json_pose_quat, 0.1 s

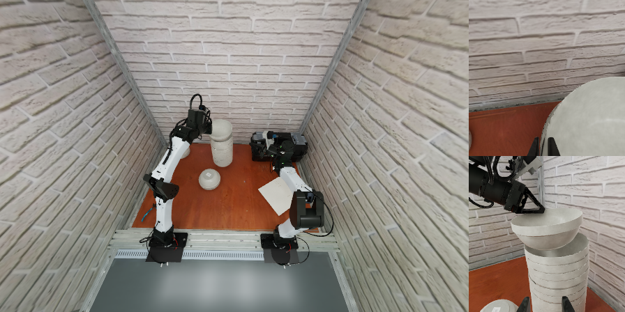R 421 -150 354, 46 88 9, 89 -46 -2, 23. L 539 112 379, 87 -15 -46, -14 -99 5, 6. Camera -112 -50 877, 64 0 -77, 1 -100 1
{"right": {"position": [0.421, -0.150, 0.354], "rotation": [0.389, -0.581, -0.344, -0.627], "gripper": 0.023}, "left": {"position": [0.539, 0.112, 0.379], "rotation": [0.057, 0.854, -0.049, 0.515], "gripper": 0.006}}

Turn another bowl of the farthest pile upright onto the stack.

{"right": {"position": [0.421, -0.151, 0.354], "rotation": [0.389, -0.580, -0.344, -0.627], "gripper": 0.024}, "left": {"position": [0.554, 0.113, 0.365], "rotation": [0.050, 0.854, -0.022, 0.517], "gripper": 0.000}}
